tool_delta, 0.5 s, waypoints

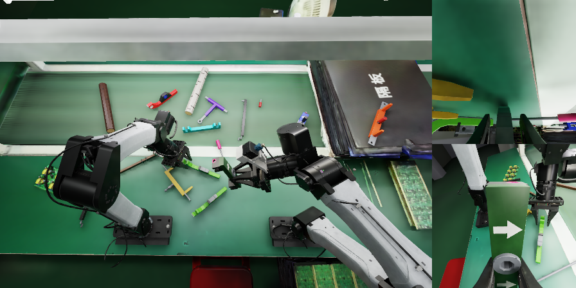R 44 547 131, -91 42 -8, 4 27 96, 26. L -124 745 228, 47 86 -19, 36 0 93, 34. Camera 773, -1 92 38, 100 2 0

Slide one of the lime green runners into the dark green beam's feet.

R500500500500500500474 L500499503500500501499
